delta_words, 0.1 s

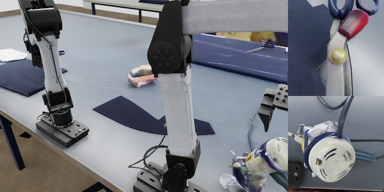R 297 293 362, 14 97 19, 84 -1 -54, 94. L -451 415 1036, -16 63 76, 97 -3 23, 26. Camera 535, 0 50 87, 100 0 0

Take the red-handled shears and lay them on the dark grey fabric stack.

R right 5 down 4 near 2 ccw 3 open 1 L left 51 down 3 away 15 tipaway 2 ccw 8 tipleft 2 close 26
